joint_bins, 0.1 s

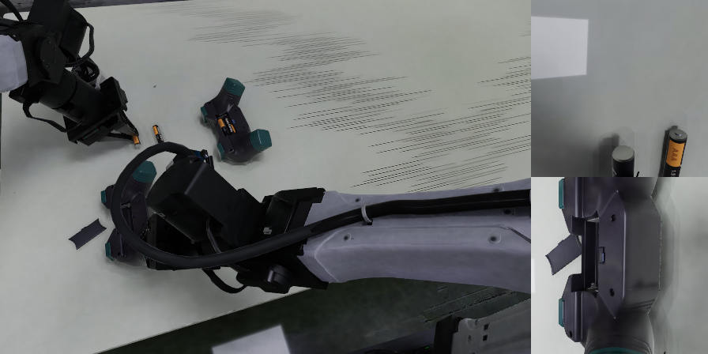R joints 53 97 49 -4 0 57, 249 21 61, 38 51 -77, 4 -85 -53, 37. L joints -21 141 115 -49 27 -35, 470 47 22, 7 -50 -86, 15 -85 50, 8. Camera 56 -9 562, 46 -24 -86, -25 -96 14

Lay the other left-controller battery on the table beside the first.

128 128 128 128 128 128 85 128 128 128 128 128 128 0
